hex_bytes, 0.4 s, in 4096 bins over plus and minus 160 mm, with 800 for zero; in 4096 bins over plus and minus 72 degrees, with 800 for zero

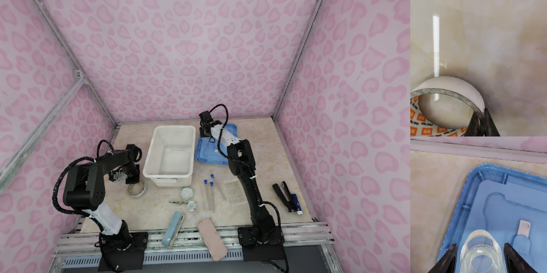R -9 833 714, -9 82 57, 99 0 15, 57. L -405 875 408, -9 99 -4, -23 1 97, 8. Camera 896, -2 77 63, 100 3 0

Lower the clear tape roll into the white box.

88C80470B8007FE7FF64682F7FA6D57FF806815FFF
